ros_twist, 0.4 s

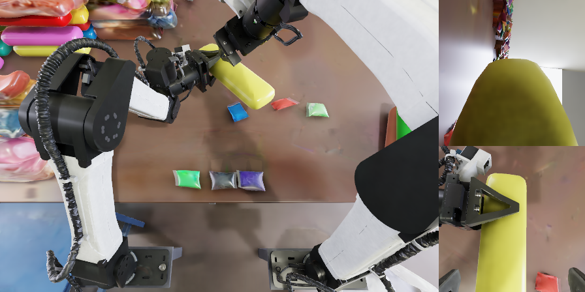R 457 -42 234, 48 27 -83, 65 -75 13, 93. L 521 4 132, 62 -78 -2, 9 5 99, 36. Camera 55 -1 549, 42 1 -91, 1 -100 0

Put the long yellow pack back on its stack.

right_twist: {linear: {x: 0.025, y: 0.018, z: -0.002}, angular: {x: 0.06, y: 0.16, z: -0.10}}
right_gripper: {position: 0.094}
left_twist: {linear: {x: 0.000, y: 0.000, z: 0.000}, angular: {x: 0.00, y: 0.00, z: 0.00}}
left_gripper: {position: 0.000}
